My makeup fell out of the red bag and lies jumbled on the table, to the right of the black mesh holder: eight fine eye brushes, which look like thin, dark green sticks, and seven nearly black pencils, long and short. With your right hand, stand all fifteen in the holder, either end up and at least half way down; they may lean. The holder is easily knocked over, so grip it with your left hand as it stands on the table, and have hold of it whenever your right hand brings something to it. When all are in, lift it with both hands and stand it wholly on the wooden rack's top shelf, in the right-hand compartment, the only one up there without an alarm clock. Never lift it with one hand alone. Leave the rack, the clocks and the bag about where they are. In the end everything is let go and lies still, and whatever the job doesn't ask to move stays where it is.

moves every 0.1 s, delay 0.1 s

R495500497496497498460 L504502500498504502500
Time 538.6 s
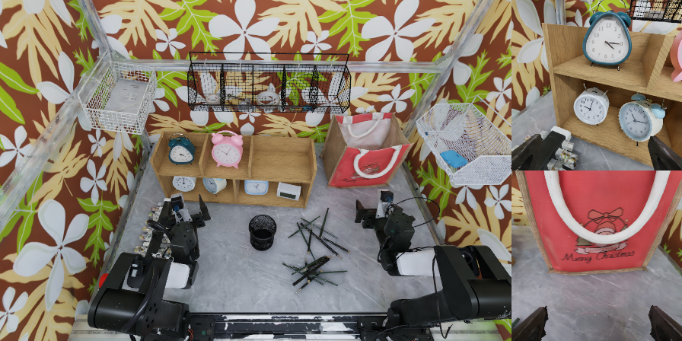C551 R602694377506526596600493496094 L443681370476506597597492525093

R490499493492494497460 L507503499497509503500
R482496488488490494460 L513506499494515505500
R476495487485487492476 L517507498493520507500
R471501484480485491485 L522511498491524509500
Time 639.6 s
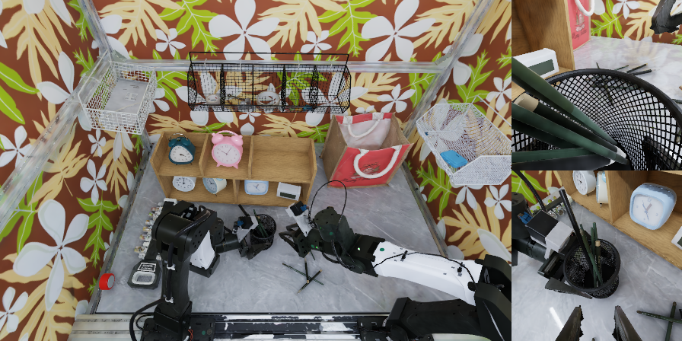C551 R523687344434557548568520570030 L509707353592519535536499407083

R529516486477516483500
R529516486477516483500
R530519485476515482500
R531520484476515482500
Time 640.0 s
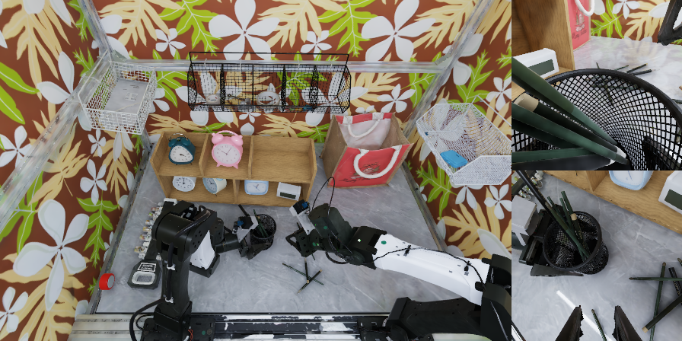C551 R529690341448575541580525555030 L509707353592519535536499407083

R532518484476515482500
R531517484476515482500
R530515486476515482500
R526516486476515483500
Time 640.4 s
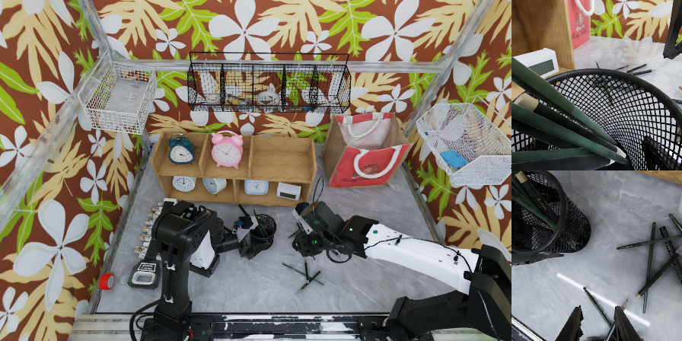C551 R534696338465589528589523538030 L509707353592519535536499407083

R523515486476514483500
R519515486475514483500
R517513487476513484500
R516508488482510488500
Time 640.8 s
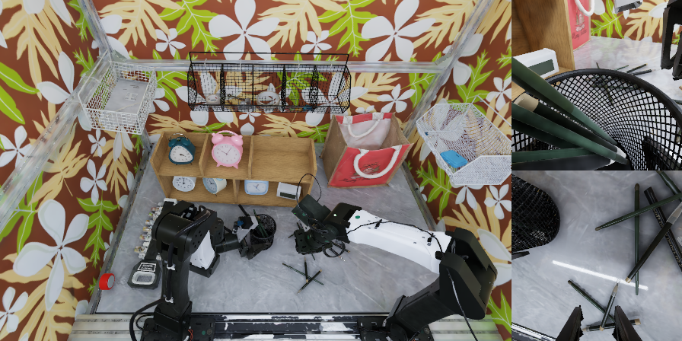C551 R537702337481597512596517521030 L509707353592519535536499407083

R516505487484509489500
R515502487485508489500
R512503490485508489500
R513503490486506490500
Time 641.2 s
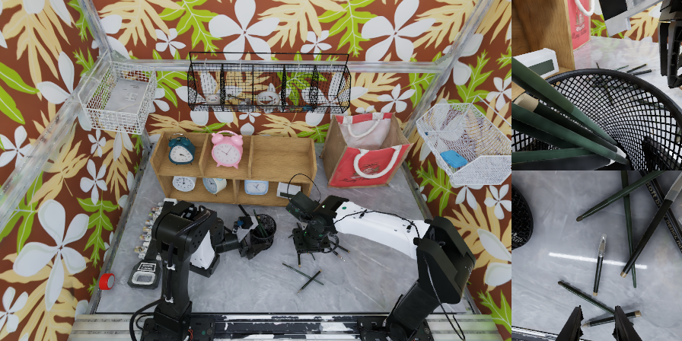C551 R539705336489599499599511510030 L509707353592519535536499407083

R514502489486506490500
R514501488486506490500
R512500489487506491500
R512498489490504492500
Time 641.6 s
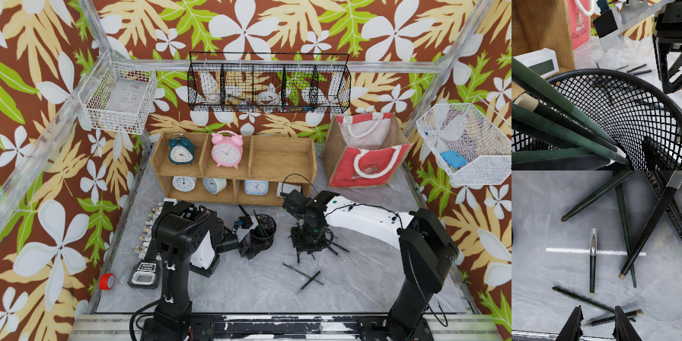C551 R539708336494599490600506503030 L509707353592519535536499407083

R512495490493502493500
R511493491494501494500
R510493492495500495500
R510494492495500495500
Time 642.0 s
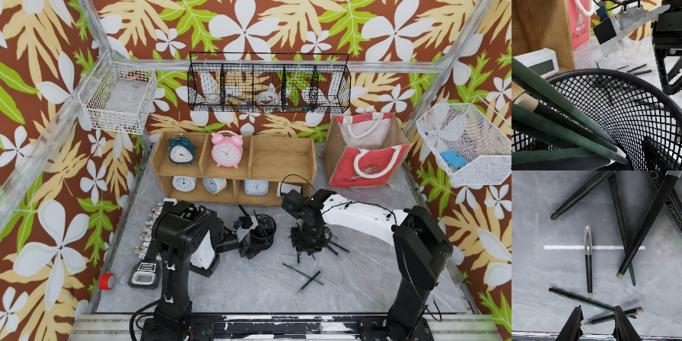C551 R540708335496599486600504500030 L509707353592519535536499407083

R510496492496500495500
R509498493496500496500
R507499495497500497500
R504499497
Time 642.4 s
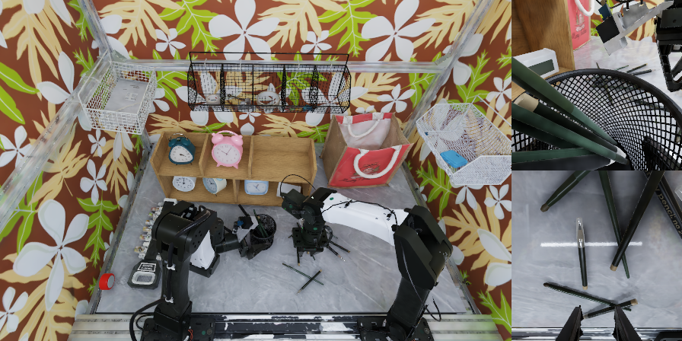C551 R541707334499599483600501499030 L509707353592519535536499407083

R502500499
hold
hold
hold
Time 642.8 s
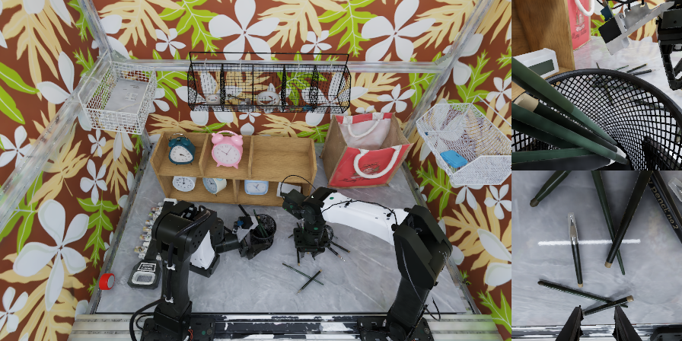C551 R542707333500598482600500499030 L509707353592519535536499407083

R496491509504500500500
R493482518507500500500
R490484526510500500500
R493492527510500499500
R497501523509501497500
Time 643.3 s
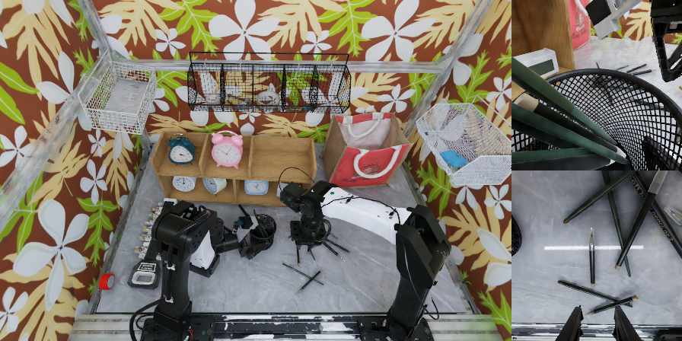C551 R539702338497599488600503499030 L509707353592519535536499407083

R499504518507501497500
R498505517507501498500
R497506516507501499500
R497507515506501500500
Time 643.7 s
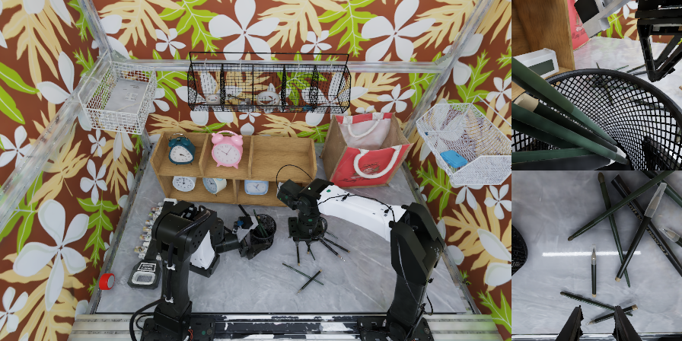C551 R538704342500600492600500500030 L509707353592519535536499407083

R497508514506501500500
R497508514506501500500
R497508513506501500500
R498508512506501500500
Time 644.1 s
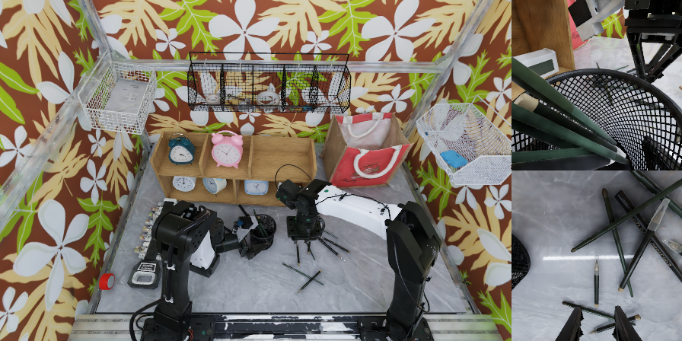C551 R537705345500600495600500499030 L509707353592519535536499407083

R499506510505501500500
R500505508504501499500
R502505505503501499500
R502505504
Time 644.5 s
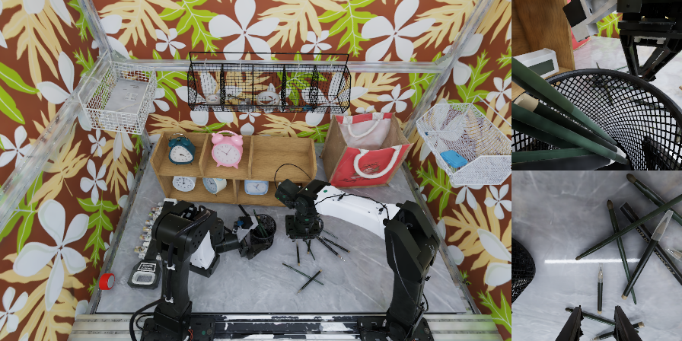C551 R536706346499600497600501499030 L509707353592519535536499407083

R502504504
R502504504
R502504503
R502503501
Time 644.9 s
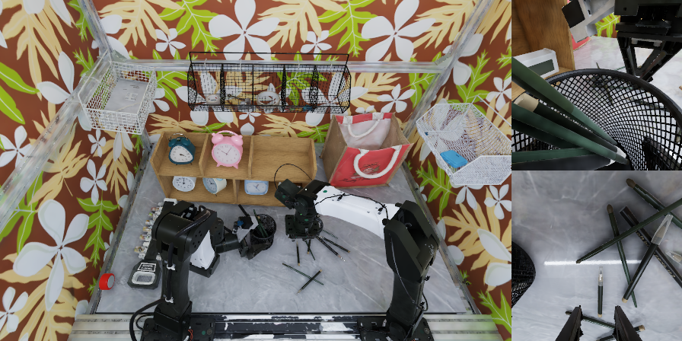C551 R536707347499600499600501499030 L509707353592519535536499407083

R501502500
hold
hold
hold
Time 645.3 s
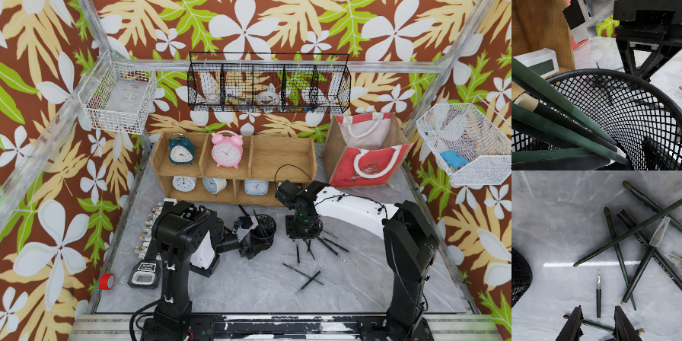C551 R537708347500600500600500498030 L509707353592519535536499407083

R501502499500500500495
R501505499500500500495
R502508499
R501508500
R501508501
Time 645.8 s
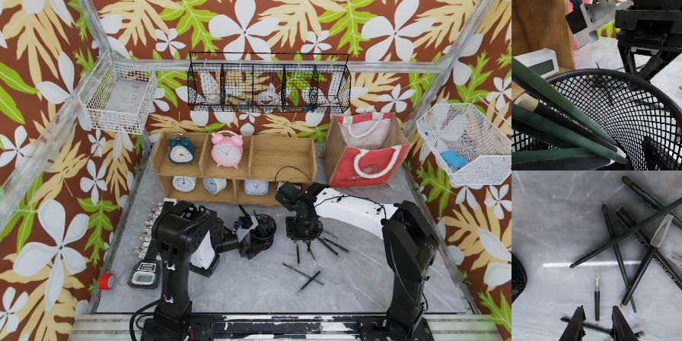C551 R537709347500600499600500498026 L509707353592519535536499407083

R500508501
R500509501
R500509501
R499510501
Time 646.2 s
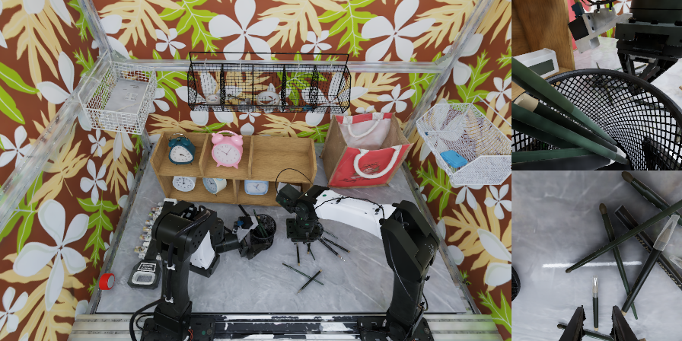C551 R538712347500600500600500498026 L509707353592519535536499407083

R499510501
R499510501
R499510501
R499510501
